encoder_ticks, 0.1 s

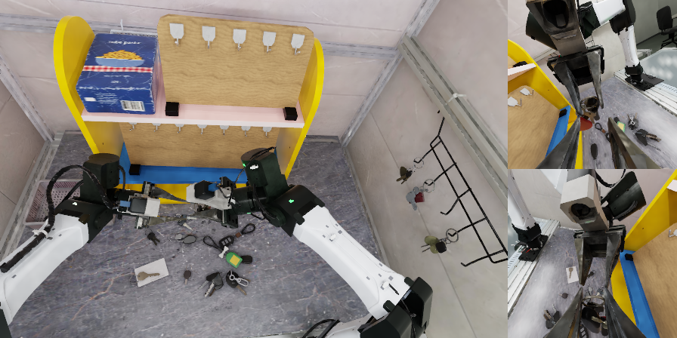R joints 34 91 83 -32 -44 -42, 288 29 296, 8 89 -45, 98 1 20, 28. L joints -14 91 62 -5 82 60, 293 59 281, -14 -99 -6, -88 15 -44, 36. Camera 1 2 861, 57 -16 -81, -9 -99 14
2436,3089,2996,1688,1549,1567,28,1887,3082,2752,1987,2986,2727,36

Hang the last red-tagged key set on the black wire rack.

2373,3020,2966,1636,1663,1688,18,1924,3103,2793,1789,3007,2884,37
